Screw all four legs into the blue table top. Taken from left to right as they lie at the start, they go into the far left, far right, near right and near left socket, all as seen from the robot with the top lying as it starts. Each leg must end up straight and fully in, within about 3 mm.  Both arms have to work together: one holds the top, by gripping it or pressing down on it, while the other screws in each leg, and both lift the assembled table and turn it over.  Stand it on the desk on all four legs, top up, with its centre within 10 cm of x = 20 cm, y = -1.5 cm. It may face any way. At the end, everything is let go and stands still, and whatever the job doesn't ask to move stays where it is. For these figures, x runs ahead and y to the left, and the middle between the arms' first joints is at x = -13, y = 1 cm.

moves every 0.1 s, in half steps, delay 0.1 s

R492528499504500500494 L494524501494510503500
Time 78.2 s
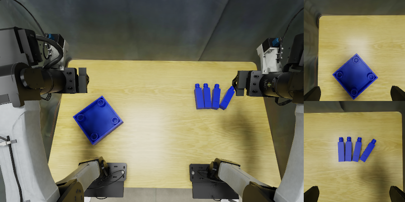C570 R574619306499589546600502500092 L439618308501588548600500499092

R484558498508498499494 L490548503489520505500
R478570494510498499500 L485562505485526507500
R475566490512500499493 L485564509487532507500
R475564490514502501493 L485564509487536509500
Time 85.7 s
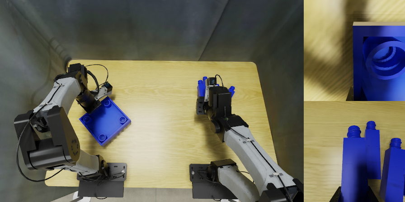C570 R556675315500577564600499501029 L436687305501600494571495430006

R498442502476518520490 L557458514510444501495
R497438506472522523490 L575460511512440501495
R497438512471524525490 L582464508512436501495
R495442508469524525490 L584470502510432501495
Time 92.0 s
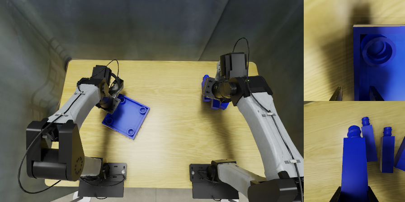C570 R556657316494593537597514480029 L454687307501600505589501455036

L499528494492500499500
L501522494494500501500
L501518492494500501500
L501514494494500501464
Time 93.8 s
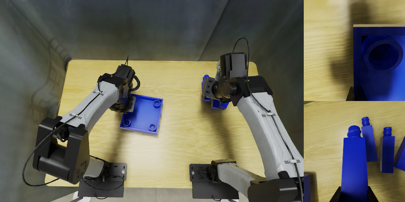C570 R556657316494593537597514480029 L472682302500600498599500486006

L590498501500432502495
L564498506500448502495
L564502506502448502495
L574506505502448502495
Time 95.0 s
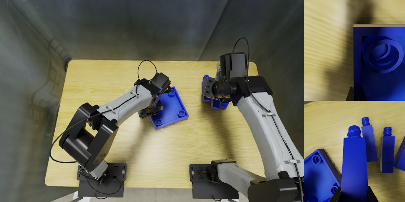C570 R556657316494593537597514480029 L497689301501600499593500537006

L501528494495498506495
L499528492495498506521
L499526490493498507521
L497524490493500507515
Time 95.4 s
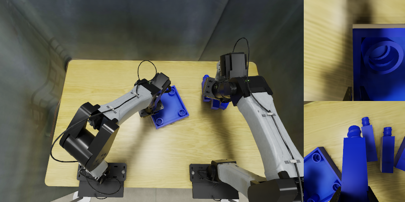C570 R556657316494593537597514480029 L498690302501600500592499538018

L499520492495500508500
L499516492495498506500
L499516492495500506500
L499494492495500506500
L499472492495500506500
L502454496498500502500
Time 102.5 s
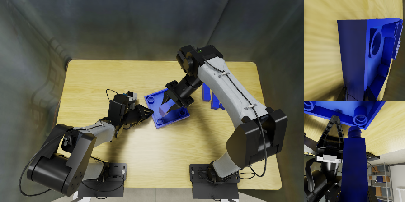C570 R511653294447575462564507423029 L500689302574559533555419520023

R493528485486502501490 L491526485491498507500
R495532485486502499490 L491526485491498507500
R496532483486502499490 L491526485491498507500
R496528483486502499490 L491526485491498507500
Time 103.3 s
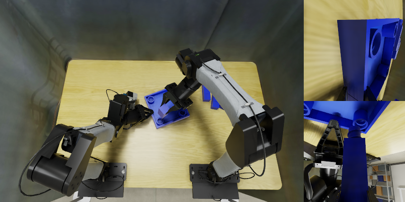C570 R511656294446575462563506423029 L500689302574559533555419520023

R495514485488500499490 L491526487491498507500
R495512487488500501490 L491526485491498507500
R497512486488500501490 L491526485491498507500
R495512487490500501490 L491526485491498507500
R497512488490500501490 L491526485491498507500
R497512486488502499490 L491526485491498507500
R497512486488500499490 L491526485491498507500
R497512486488500499490 L491526485491498507500
R497512488490500499490 L491526485491498507500
R497512488490500501490 L491526485491498507500
R497512488490500501490 L491526485491498507500
R492522481488502499490 L491526485491498507500
R488530475486502499490 L491526487491498507500
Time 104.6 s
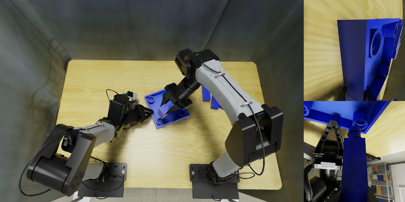C570 R511657294446575461563506423029 L500689302574559533555419520023

R487534469482504498490 L491526485491498507500
R487532467482504500490 L491526485491498507500
R491524473484504500490 L491526485491498507500
R492520477486504501490 L491526485491498507500
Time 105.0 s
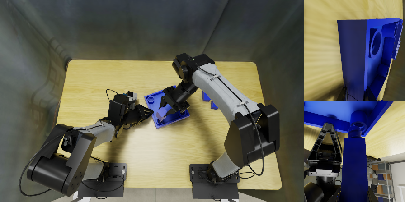C570 R509661292446574460563504423029 L500689302574559533555419520023

R494520481488504499490 L491526485491498507500
R496522480488502499490 L491526485491498507500
R498524480488502499490 L491526485491498507500
R498524482488502499490 L491526485491498507500
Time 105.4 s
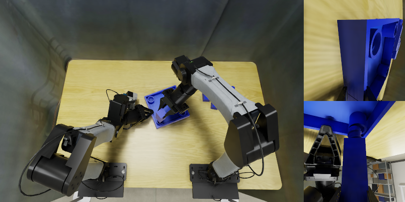C570 R508663291446574460562503422029 L500689302574559533555419520023

R498526482488502499490 L491526487491498507500
R498522482488502499490 L491526485491498507500
R500520484488500499490 L491526485491498507500
R499516486490500499490 L491526485491498507500
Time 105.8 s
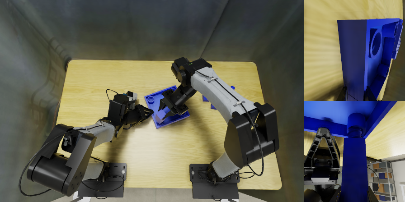C570 R508665291445573459562503421029 L500689302574559533555419520023

R499516488490500499490 L491526485491498507500
R499516486490500499490 L491526487491498507500
R499516488490500499490 L491526485491498507500
R499516488490500499490 L491526485491498507500
R499516488490500499490 L491526485491498507500
R499516488490500499490 L491526485491498507500
R499516488490500499490 L491526485491498507500
R499514488492500499490 L491526485491498507500
R499506490 L491526487491498507500
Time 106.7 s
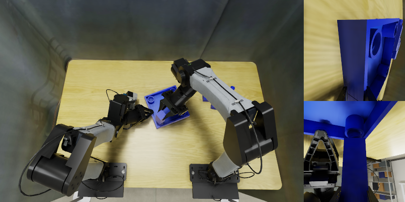C570 R508666290445572458562501421029 L500689302574559533555419520023

R499502492 L491526485491498507500
R499500492 L491526485491498507500
R499500492 L491526485491498507500
R499500492 L491526487491498507500
R499500492 L491526485491498507500
R499500492 L491526485491498507500
R499500492 L491526485491498507500
R499500492 L491526485491498507500
R499498494 L491526485491498507500
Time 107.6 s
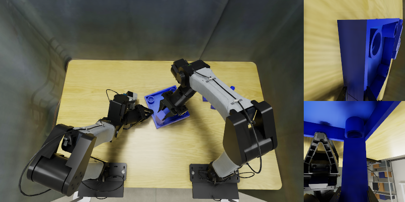C570 R508667290445572458562501421029 L500689302574559533555419520023

R499498494 L491526485491498507500
R499498494 L491526485491498507500
R499504494 L491526487491498507500
R499508494 L491526487491498507500
R499512494 L491526487491498507500
R499514494 L491526487493498507500
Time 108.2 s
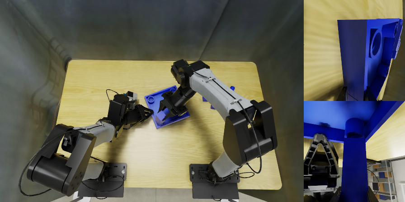C570 R508668290445573458562501421029 L500689301574559532555419520023

R499512494 L491526487493498507500
R499508494 L491526487491496507500
R499504494496500500540 L491526487491496507500
R499500494496500500540 L491526487491498507500
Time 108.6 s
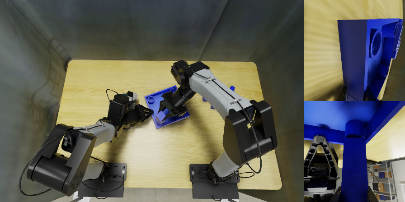C570 R508669290445572458562501421033 L500689301574559532555419520023

R500498498509494489536 L491526487493498507500
R503494506522490478508 L491526487493498507500
R505494509533488467500 L491526487491496507500
R508486519542488464500 L491526487491496507500
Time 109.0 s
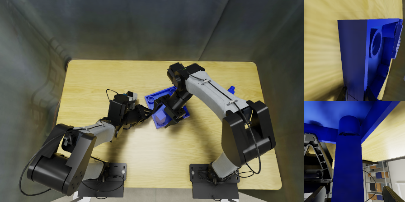C570 R507670286451574455565498424074 L500689301574559532555419520023

R511478529550488463500 L491526487491496507500
R510476537552488463500 L491526487493498509500
R512476539554488463500 L491526487493498509500
R512474541554490463500 L491526487493498507500
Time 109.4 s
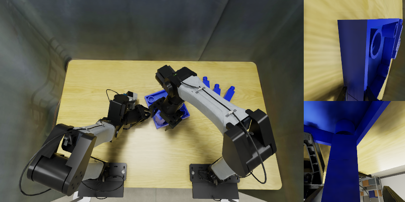C570 R507670284469588463573496432074 L500689301574559532555419520023

R512472543556490465500 L491526487493496507500
R512468547558490465500 L491526487491496507500
R512466545558490465500 L491526487491498509500
R510464547558490465500 L491526487491498509500
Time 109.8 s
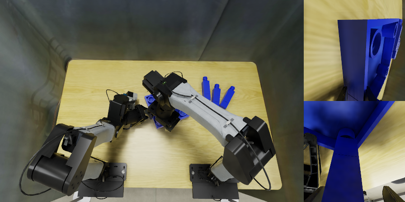C570 R507670284489597477579495439074 L500689301574558533555419520023

R510464547546496476500 L491524489493498507500
R510464547537500488500 L491524489493498507500
R510466545529504495500 L491524489493498507500
R504466539524504500500 L491524489493498507500
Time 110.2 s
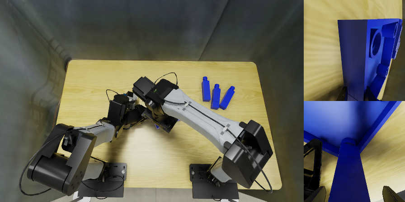C570 R508670286501599490582493443074 L500689301574558533555419520023

R501464536522504502500 L491524487493498509500
R501464534520504502500 L491526487493498509500
R499464534520502502500 L491524489493498507500
R499464534520502504500 L491524489493498507500
R499466532520502504500 L491524489493498509500
R499466532520502502500 L491524487493498509500
R501466532520502502500 L491524489493498507500
R499466532520502502500 L491524489493498507500
R499466532520502504500 L491524489493498507500
R499466532520502504500 L491524489493498507500
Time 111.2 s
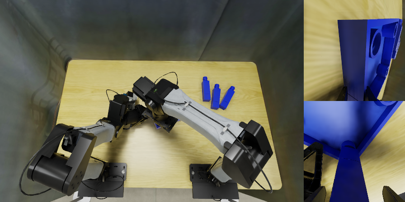C570 R508670286502600492581493442074 L500689301574558533555419520023

R499466532520502504500 L491524487493498509500
R499466532518502504500 L491526487493498509500
R499466530518502504500 L491524489493498507500
R499470528516502504500 L491524489493498507500
R502474524514502501500 L491524487493498507500
R500476524514502501500 L491524487493498509500
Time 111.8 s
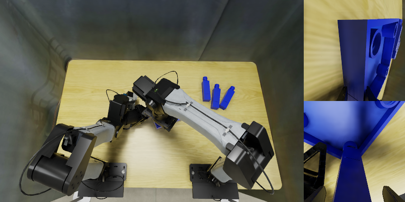C570 R508669287502600494581495442074 L500689301574558533555419520023

R500476524514502501500 L491526487491498509500
R500476524514502501500 L491524489493498507500
R500476522514502501500 L491522489493498507500
R500476522514502503500 L491524489493498507500
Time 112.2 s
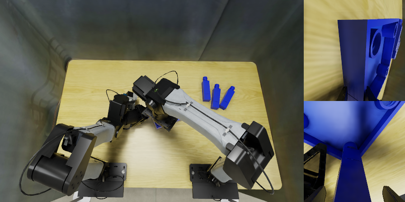C570 R508669287502600494581495442074 L500689301574558533555419520023

R500476522512504503500 L491524489493498507500
R500476522512502503500 L491524489493498507500
R500478522512502503500 L491524487493498509500
R498478522512502501500 L491526487493498509500
R498478522512502501500 L491524489493498507500
R500478522512502503500 L491524489493498507500
R500478520512504501500 L491524489493498507500
R500478520512502501500 L491524487493498509500
R500480520512502501500 L491526487491498509500
R500480520512502501500 L491524489493498507500
R500480520512502501500 L491522489493498507500
R500480520512502501500 L491524489493498507500
R500478520512502501500 L491524489493498507500
R500480518510502503500 L491524489493498507500
R501486514508502503500 L491524487493498509500
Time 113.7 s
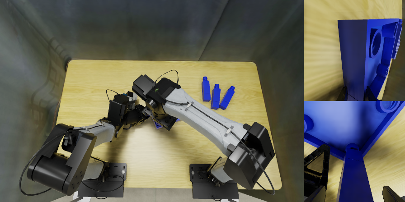C570 R508667289502600497581497442074 L500689301574558533555419520023

R501490510 L491524487493498509500
R501492508 L491524489493498507500
R501492508 L491524489493498507500
R505496515504490498500 L491524489493498507500
R508500519506478499500 L491524487493498509500
R506500519504434498500 L491524487493498509500
R507500515502396498500 L491524489493498507500
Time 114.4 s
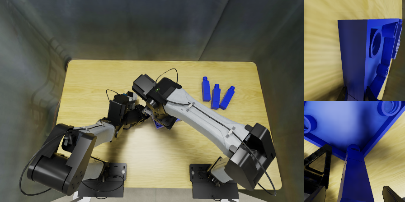C570 R508667289502600499585498447074 L500689301574558533555419520023

R505500513502366498500 L491524489493498507500
R503500512500350498500 L491524489493498507500
R503500512500344498500 L491524487493498507500
R503500510500340498500 L491524487493498509500
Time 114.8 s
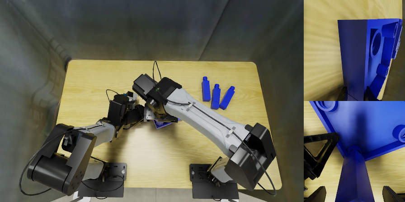C570 R508667290503600499600497505074 L500689301574558533555419520023

R503500510498338498500 L491526487491498509500
R503500510498338498500 L491524489493498507500
R501500510498338500500 L491522489493498507500
R501500508498338500500 L491524489493498507500
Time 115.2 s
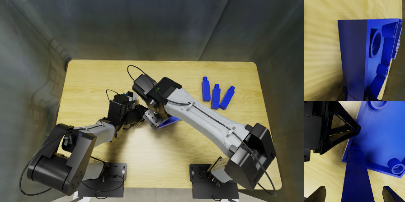C570 R508667290503600499568498574074 L500689301574558533555419520023

R501500508498336500500 L491524489493498507500
R501500508498336500500 L491524489493498507500
R501500508498336500500 L491524487493498509500
R501500508498338500500 L491526487493498509500
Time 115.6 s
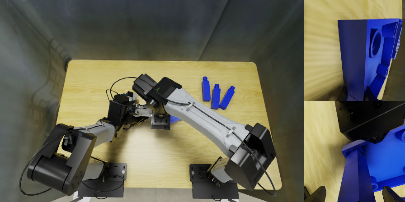C570 R509667290504600500495501600074 L500689301574558533555419520023

R500500504498382500476 L491524489493498507500
R500500500498428500476 L491524489493498507500
R500500500500464502460 L491524489493498507500
R500500500500482502460 L491524487493498509500
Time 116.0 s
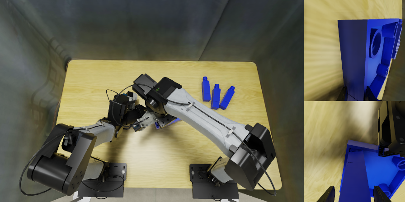C570 R509667290504600501444502583043 L500689301574558533555419520023

R500500500500490502466 L491526487493498509500
R500500500500492502472 L491524489493498507500
R500500500500494502472 L491524489493498507500
R500500500500496502472 L491524487493498509500
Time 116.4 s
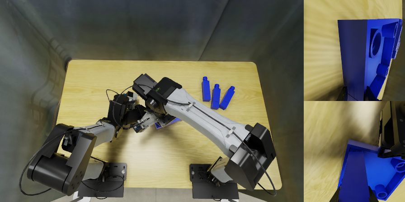C570 R509667290504600501440502580029 L500689301574558532555419520023

R502506500 L491524487493498509500
R502512500 L491524489493498507500
R502518500 L491524489493498507500
R502524498 L491524489493498507500
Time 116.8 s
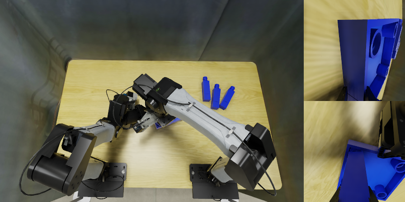C570 R509667290504600501440501580029 L500689301574558532555419520023

R502524498 L491524487493498509500
R502528498498514500490 L491524487493498509500
R502530498496530500490 L491524489493498507500
R502530498496548500490 L491524489493498507500
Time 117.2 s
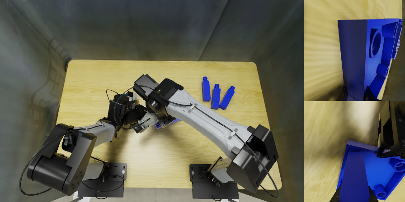C570 R509667290503600502442500581029 L500689301574558532555419520023

R502530498496560500490 L491524489493498507500
R502530498496568500490 L491524489493498507500
R502530498496570500490 L491524487493498509500
R502528498496572500490 L491526487493498509500
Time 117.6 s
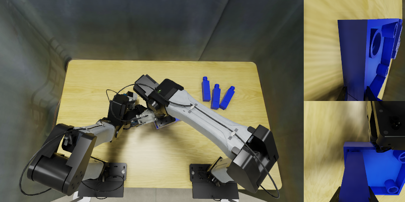C570 R509667290502600502466499594029 L500689301574558532555419520023

R502528498496572500490 L491524489493498507500
R502526500496572500490 L491524489493498507500
R502526500498572500490 L491524487493498509500
R502524500498596500490 L491524487493498509500
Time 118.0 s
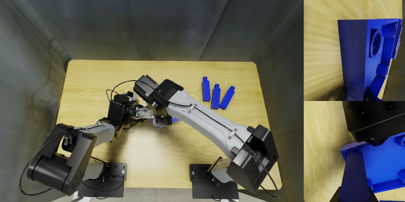C570 R509668290502600502499498600029 L500689301574558532555419520023

R502522500498620500490 L491522489493498507500
R500522500498638502490 L491522489493498507500
R500522500498648502490 L491524489493498507500
R500522500500652502490 L491524489493498507500
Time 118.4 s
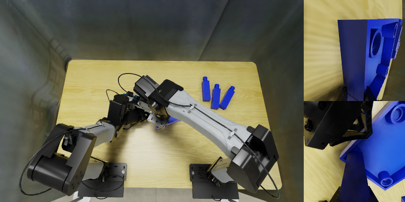C570 R509668290502600501552498585029 L500689301574558532555419520023

R500522502500656502490 L491524489493498507500
R502522502498614500490 L491524489493498509500
R502522502498574498490 L491524489493498509500
R502522502498540498490 L491522489495498510500
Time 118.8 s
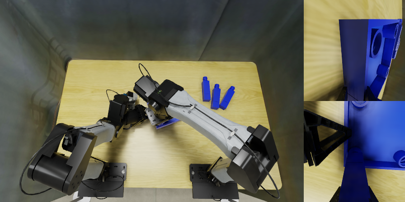C570 R508668290501600501592499539029 L500689301575558532555419520023

R504522502496524498490 L491522489495496510500
R504522502496516496490 L491522489493496509500
R502522502496510496490 L491522489493498509500
R502522502496508496490 L489522489493496509500
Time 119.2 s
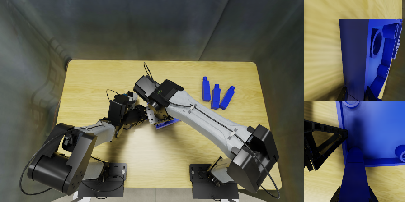C570 R508668290501600501596499529029 L500689301575558532555419520023

R502522502496508498490 L491522491495496508500
R502522502496508498490 L491522489495498508500
R502522502496508496490 L489524489493498509500
R502522502496508496490 L489526487493496509500
R502522502496508498490 L489522489493496507500
R504522502496508498490 L489524489493498509500
R502510502496508496532 L489524487493498509500
R502500502496508496532 L491522489493498507500
R502472502498506498529 L489522489493496507500
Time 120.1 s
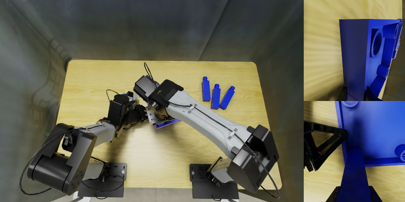C570 R508668290501600501596499528047 L500689301574558532555419520023

R499444506498504498505 L489522489493498509500
R495418510506504501500 L489524489493498509500
R493404513512506503500 L491522491495496508500
R516422518524510504500 L491522491495496508500
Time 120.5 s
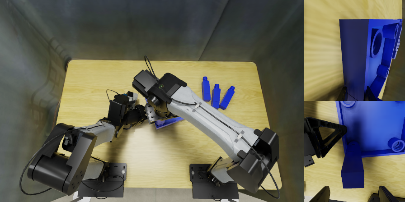C570 R509657290502600501597498525064 L500689301574558532555419520023

R538438522536514505500 L489524489493498509500
R566470522542516504500 L489526487493498509500
R584500524542518502500 L489524489493496509500
R577520517529514495500 L489522489493498509500
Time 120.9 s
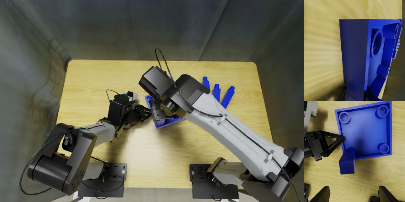C570 R514647292496598520598500520064 L500689301574558532555419520023

R580528520527514493496 L489522489493498507500
R582532522531514495500 L491522491495498508500
R579528518527512495500 L491522489493498509500
R579530516525510492500 L489524489493496509500
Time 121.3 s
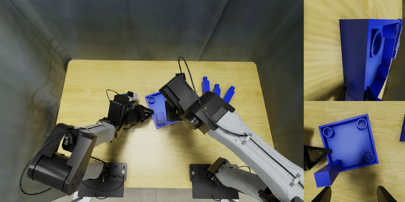C570 R525649295496593538599500511061 L500689301574558532555419520023

R580542520525508492500 L489522491495496508500
R587550516523508492500 L489522489493496507500
R585556512521506492495 L489524489493498509500
R581560512517504492495 L489524487493498509500
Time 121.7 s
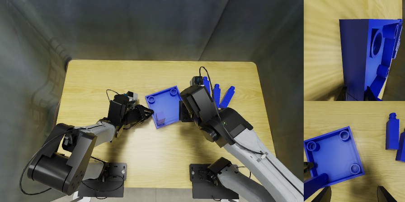C570 R537654299497584553600502503059 L500689301574558532555419520023

R579570510513504489500 L491522489493498507500
R554556501505498490500 L491522489493496507500
R546560498503496492500 L491522489493498509500
R546564504504496496500 L489524489493496509500
